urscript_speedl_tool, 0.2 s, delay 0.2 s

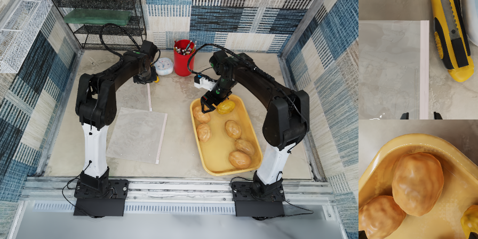R 147 712 436, -23 97 -6, 65 20 73, 87. L -144 761 604, -7 92 39, 99 1 14, 18. Camera 832, 2 89 46, 100 -2 0

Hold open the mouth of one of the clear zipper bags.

speedl(in_tool([0.000, 0.000, 0.000, 0.00, 0.00, 0.00]), a=5) # right
rq_move(22) # right
speedl(in_tool([-0.010, 0.005, 0.044, 0.00, -0.28, 0.01]), a=5) # left
rq_move(208) # left
